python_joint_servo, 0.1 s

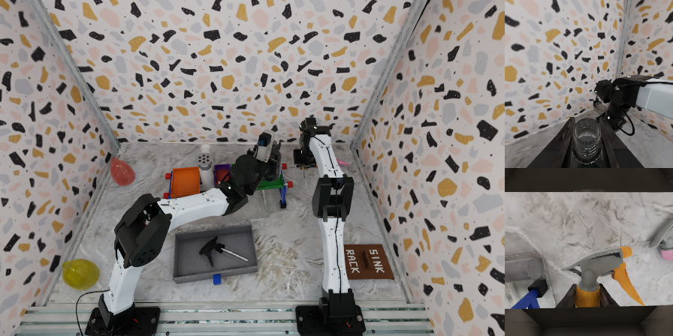R joints 1 150 148 -75 1 2, 553 -292 73, 23 -1 -97, -1 -100 0, 31. L joints -50 122 92 36 -21 2, 449 -144 306, 87 -49 9, -49 -87 -1, 32. Camera -128 -58 873, 64 -2 -77, -1 -100 1
right.servo_j([0.026, 2.623, 2.584, -1.301, 0.013, 0.031])
right.gripper.move(0.031)
left.servo_j([-0.869, 2.136, 1.598, 0.628, -0.360, 0.040])
left.gripper.move(0.032)

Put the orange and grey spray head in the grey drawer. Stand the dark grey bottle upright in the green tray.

right.gripper.move(0.000)
left.servo_j([-0.850, 2.181, 1.641, 0.684, -0.331, 0.051])
left.gripper.move(0.014)
